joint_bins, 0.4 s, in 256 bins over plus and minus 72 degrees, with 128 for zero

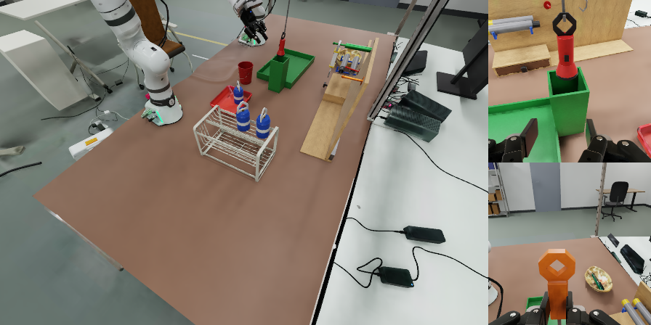R joints 76 -13 -29 -113 53 150 -70, 424 2 578, 17 89 -42, 98 -18 0, 22. L joints -48 -7 -26 -141 78 139 -120, 283 40 248, 78 -20 -59, -25 -97 0, 59. Camera 814 -1087 757, -30 51 -80, 87 50 -1

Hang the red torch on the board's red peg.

128 128 128 128 128 128 128 1 130 131 128 133 128 125 129 167
